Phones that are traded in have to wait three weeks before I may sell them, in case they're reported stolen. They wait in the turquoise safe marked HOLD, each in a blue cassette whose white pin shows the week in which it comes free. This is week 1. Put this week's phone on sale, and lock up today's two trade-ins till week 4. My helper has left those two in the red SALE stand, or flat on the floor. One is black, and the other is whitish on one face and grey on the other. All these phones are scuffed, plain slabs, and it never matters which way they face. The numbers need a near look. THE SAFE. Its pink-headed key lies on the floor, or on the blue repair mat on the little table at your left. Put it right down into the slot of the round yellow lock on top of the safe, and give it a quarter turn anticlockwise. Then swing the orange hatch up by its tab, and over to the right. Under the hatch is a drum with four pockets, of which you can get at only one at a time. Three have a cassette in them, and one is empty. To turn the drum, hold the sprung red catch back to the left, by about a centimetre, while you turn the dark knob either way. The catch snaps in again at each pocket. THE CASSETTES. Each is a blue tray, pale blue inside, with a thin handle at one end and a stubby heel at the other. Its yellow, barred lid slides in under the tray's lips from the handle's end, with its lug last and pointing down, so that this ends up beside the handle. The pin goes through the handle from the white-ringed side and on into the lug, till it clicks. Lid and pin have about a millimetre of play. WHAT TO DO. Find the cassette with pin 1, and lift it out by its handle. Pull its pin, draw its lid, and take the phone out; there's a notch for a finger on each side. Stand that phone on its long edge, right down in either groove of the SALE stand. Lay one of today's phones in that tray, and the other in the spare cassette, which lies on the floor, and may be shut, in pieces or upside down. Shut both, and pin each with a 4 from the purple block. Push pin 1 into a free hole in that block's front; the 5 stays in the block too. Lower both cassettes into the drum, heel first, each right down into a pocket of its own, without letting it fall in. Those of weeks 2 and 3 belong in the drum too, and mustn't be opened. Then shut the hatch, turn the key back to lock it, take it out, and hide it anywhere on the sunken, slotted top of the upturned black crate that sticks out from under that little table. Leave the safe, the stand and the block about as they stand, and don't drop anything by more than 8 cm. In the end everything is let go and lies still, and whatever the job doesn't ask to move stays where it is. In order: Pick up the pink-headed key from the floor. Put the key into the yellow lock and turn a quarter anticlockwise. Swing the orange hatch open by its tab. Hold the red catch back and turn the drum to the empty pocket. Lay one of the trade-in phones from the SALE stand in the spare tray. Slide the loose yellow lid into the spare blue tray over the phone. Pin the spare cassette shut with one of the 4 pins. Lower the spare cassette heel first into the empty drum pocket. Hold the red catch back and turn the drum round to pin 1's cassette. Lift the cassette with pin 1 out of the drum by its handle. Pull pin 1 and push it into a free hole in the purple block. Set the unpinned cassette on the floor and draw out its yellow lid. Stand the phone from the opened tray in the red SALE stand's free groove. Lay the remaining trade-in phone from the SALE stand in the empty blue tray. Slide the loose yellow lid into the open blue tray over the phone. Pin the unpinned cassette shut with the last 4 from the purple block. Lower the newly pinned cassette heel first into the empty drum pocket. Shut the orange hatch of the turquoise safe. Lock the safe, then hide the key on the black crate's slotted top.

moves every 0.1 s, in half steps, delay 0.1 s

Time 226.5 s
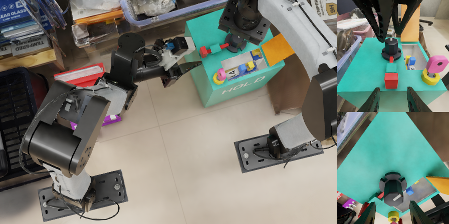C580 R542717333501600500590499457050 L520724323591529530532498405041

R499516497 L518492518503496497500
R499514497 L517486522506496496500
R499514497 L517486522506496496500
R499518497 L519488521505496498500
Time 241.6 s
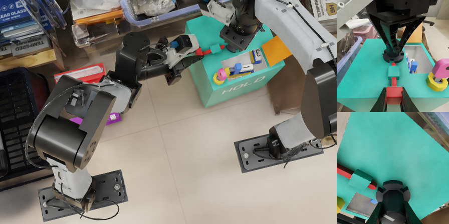C580 R542724333500600500556500583030 L522725325591528532533499406020

R502500501500466500490 L508500501500500500518
R502500501500474500490 L506500500500500500514
R502500501500484500490 L506500500
R502500501500490500490 L506500500
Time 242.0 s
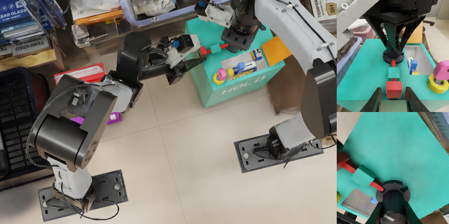C580 R542724333500600500544500590030 L522725326591528532533500406036

R502500501500494500490 L506500500
L506500500
L504500502
hold
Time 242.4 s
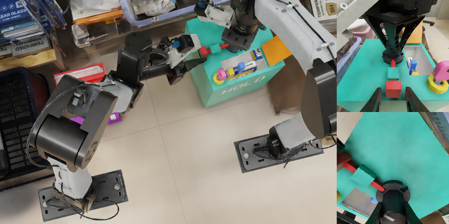C580 R542724333500600500543500590030 L523725325591528532533499406036

hold
hold
R502500501500494500519
R502500501500494500519
R502500501500496500516
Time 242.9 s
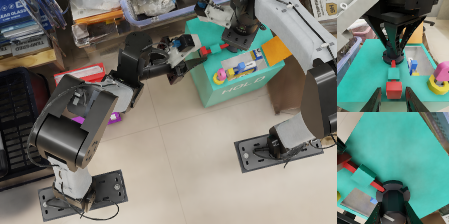C580 R542724333500600500543500590039 L523725326591528532533500406036

hold
hold
hold
hold
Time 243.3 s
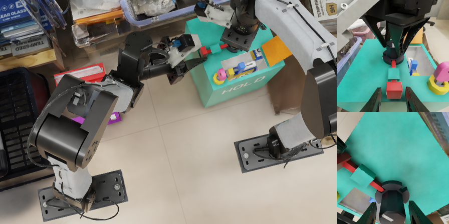C580 R542724333500600500542500591047 L523725326591528532533500406036

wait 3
R501492498 L489496495
R502482496 L477494493
R500472500 L465488485498500499500
R498462506 L455482477499500497500
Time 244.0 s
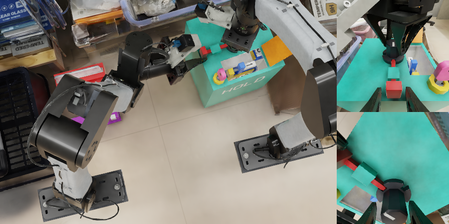C580 R543724332501600498541502591047 L522725326590529532533498406036

R495452513509502504500 L448468459492490494500
R493446517511506505500 L447458441484482491500
R498456510515520506500 L446454432474474489500
R500464504520532510500 L443456435468466489500
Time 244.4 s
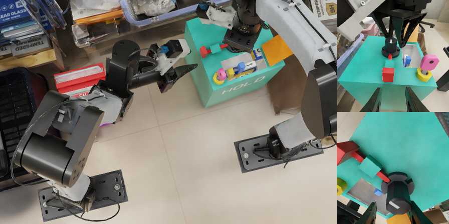C580 R544721330502600496542503591047 L515721319589529535538493408036

R501472503518530510500 L458472456475472492500
R503486493513536510500 L459474459473468491500
R505498489512542512500 L454478448469466491500
R503496488509534510500 L463480454477472493500
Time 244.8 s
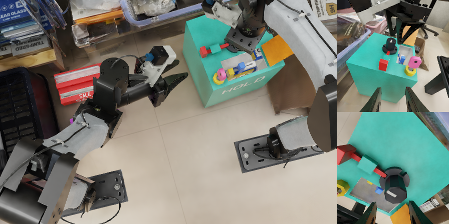C580 R545719330499600503554498584047 L509715311585531543551478417036

R502494486511538511500 L461470458480470490500
R499496487512542514500 L454482450472466490500
R499496487511536511500 L461488458477472493500
R499494487510538513500 L460476461480470490500
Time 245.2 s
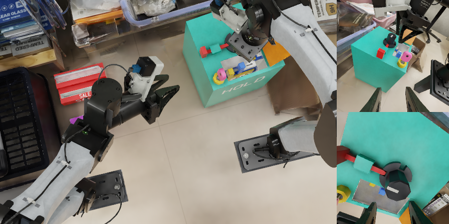C580 R546720327496600508568497573047 L504710303579534550560466428036

R498498484512542514500 L455484453472466490500
R497496486511534511500 L463480465480472490500
R495496485511538511491 L461472469483468489500
R495498485512540512491 L458478461476466490500
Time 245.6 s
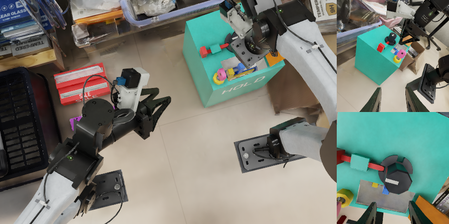C580 R547721324494599513580497560045 L498707294574539555567455441036

R497498486511536511495 L467470471482470490500
R496498488510532508494 L469446485493468486500
R495500491510528508494 L469454485490470487500
R496502490508526506500 L467466480488472488500
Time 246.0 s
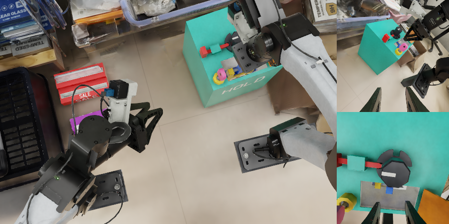C580 R547722322492598517588499547035 L493705287568545558573447456036

R497500492508522506500 L471464486492474488500
R496496498507516503500 L480470496498480490500
R497502503507512503500 L487476505501484492500
R498506506508508501500 L489484506502488494500
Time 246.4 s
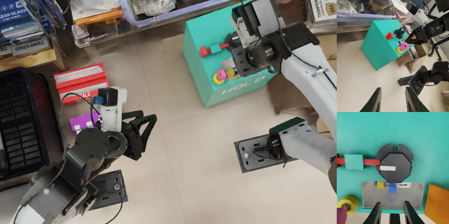C580 R547724320491598519592501538034 L490702284564547561574442466036

R499510502506506500500 L491488505503492497500
R498510504506504500500 L494486504503496497500
R498508504506504500500 L494486504
R498508504506504500500 L495488502
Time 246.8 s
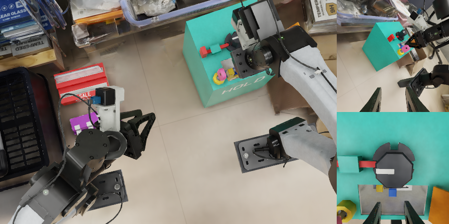C580 R547727320491598520593501537034 L490701284563546563575441469036

R498506504504504500500 L497494501
R497500503504502500500
R496498505506502500500
R498496506504502500500
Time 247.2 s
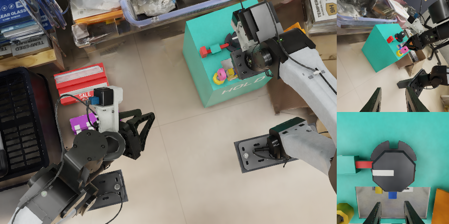C580 R547728320491598520593501536034 L490700284563545563574441469036

R498496506
R496494505
R496494505
R498494506
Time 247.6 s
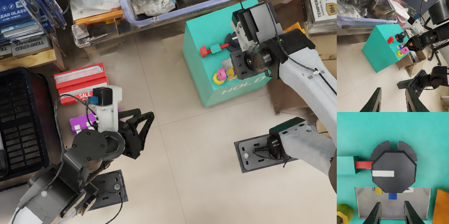C580 R547728320491598520593501536034 L489700284562545564574441469036

R500494506
R498494506
R498494504
R498494504
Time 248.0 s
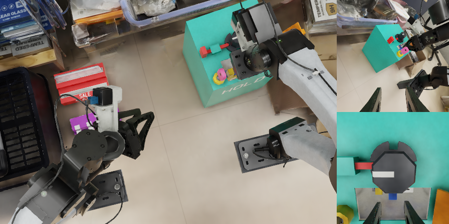C580 R547728320492597521594501535034 L489700284562545564574441469036

R498494504
R498496504
R498496504
R499496502
R499496502
R499496502
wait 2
R501512503503500499500
R500524504
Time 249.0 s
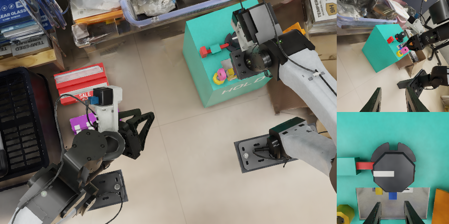C580 R547728320491597522594501535034 L489700284563545564574441469036

R503530497
R510542482493500495500
R510546480492500494500
R510544482490500494500
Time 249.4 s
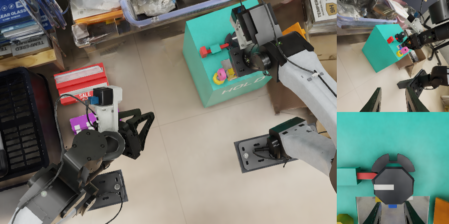C580 R546729323490596527594500535034 L489700284563545564574441469036

R510540480490500494500
R508538480490500494500
R508540480491500496500
R508542480491500496500
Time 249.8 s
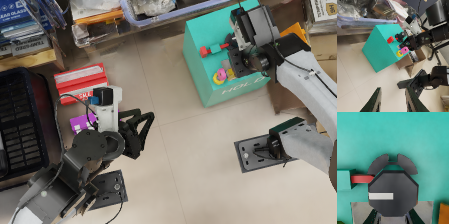C580 R546731323490596527594500535034 L489700284563545564574441469036

R509540478489500495500
R509534478489500495500
R508528480491500496500
R510526480491500496500
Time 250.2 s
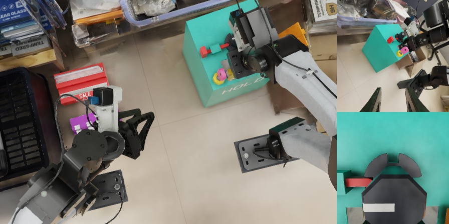C580 R546733323490596527594500535034 L489700284563545564574441469036

R508526480491500496500
R508524480491500496500
R507520483493500497500
R504510491
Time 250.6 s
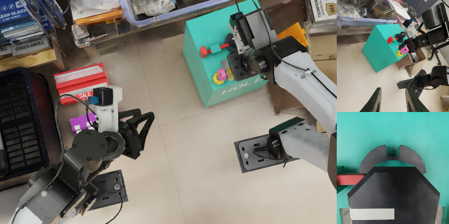C580 R547735321491597524594499535034 L489700284563545564574441469036

R502506494
hold
R501502498498500499467
R500500500500500500467
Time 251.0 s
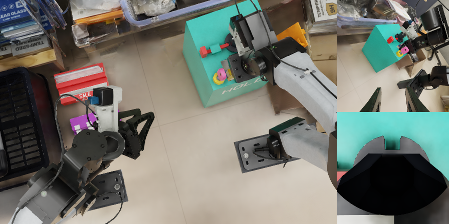C580 R547736321492597523594499535024 L489700284563545564574441469036

R500500500500500500487
R502500501500500500487
R502500501500500500487
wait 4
R498494504
R498490506
R497484507
R495478511
R495468513
R494458515
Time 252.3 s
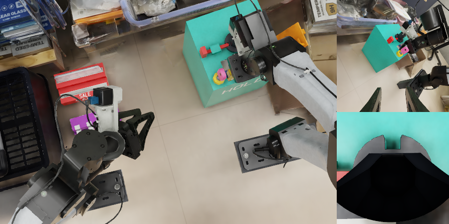C580 R547736320492597522594500535014 L489700284563545564574441469036

R494448515
R495444513505500504490
R495440513507500505490
R495440511507500505490
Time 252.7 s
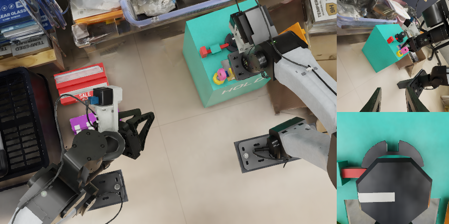C580 R547733320493598521594500535014 L489700284563545564574441469036

R495446513507500505490
R495450513507500505490
R495452513508500506490
R495450513509500504490
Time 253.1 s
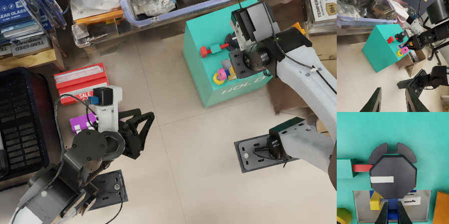C580 R547729320493598520594500535014 L489700284563545564574441469036

R496450514509500504490
R495448513508500506490
R495452513508500506490
R495458513508500506490
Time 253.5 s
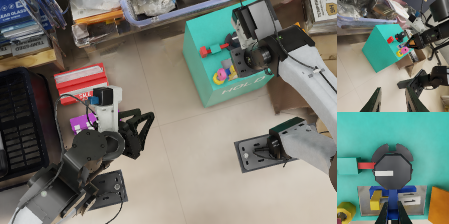C580 R547726320493598520594500535014 L489700284563545564574441469036

R495464513508500506490
R495464513508500506490
R495464513508500506490
R495470513507500503490
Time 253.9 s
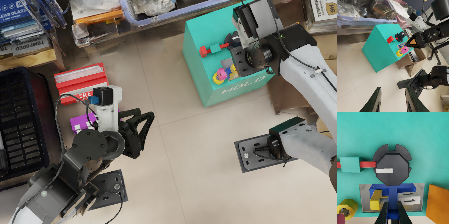C580 R547724320493598520594500535014 L489700284563545564574441469036

R495482511506500502490
R495490511
R497494507
R497494507
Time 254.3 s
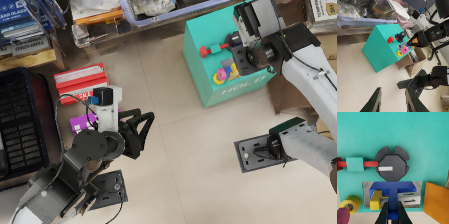C580 R547722320492597521594500535014 L489700284563545564574441469036

R497494507
R497494507
R497494507
R497494507
R497494507
R497494507
R498478506
R498460506
R498450504
R499448502
R500444500
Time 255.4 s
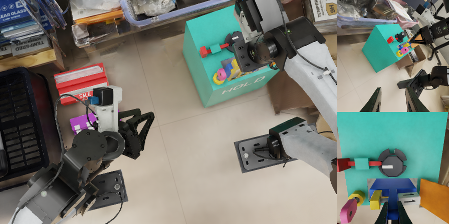C580 R547715321492597522594500535014 L489700284563545564574441469036

R500442500
R501440498
R502440496
R502440496
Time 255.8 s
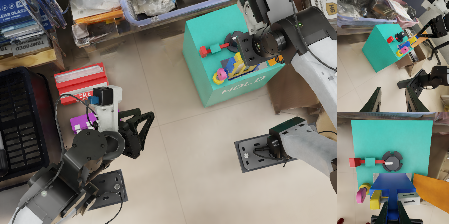C580 R547704321491597523594500535014 L489700284563545564574441469036

R502440494
R502440494
R503446493494500498490
R505456489489500495490
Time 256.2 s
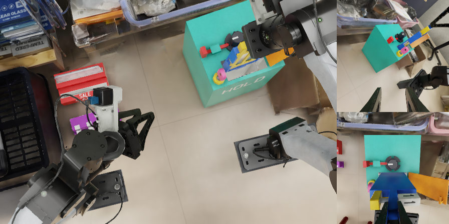C580 R546689322489595528594501535014 L489700284563545564574441469036

R505458489487500495490
R501462487493504497490
R498466484498508499490
R493468475502516505490
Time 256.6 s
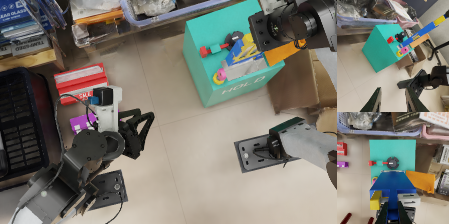C580 R546677321488594530594501535014 L489700284563545564574441469036

R491468470507522509490
R467472469503524514490
R448478469497526518490
R458498480490522513490
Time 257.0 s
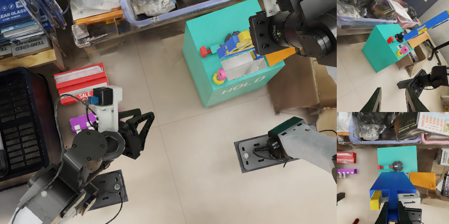C580 R542668318482590539595506530014 L489700284563545564574441469036

R452516486483522510490
R439526490478522506490
R433526489476518505490
R432536487472522506490
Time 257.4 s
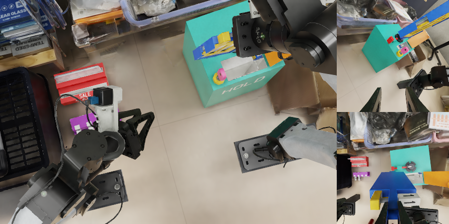C580 R532665316475589537596517524014 L489700284563545564574441469036

R430544481470524505490
R434548477468522504490
R432558476464524504490 L499504502493490497500
R431564473461524505490 L498506506483482493500
